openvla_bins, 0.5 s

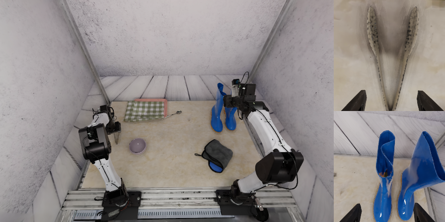R 376 -74 832, 5 -25 97, 99 -8 -7, 68. L -365 148 984, -5 49 87, 97 -19 16, 61. Camera 886, 0 -67 -75

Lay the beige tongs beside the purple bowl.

128 128 128 128 128 128 182 128 137 141 129 128 128 165
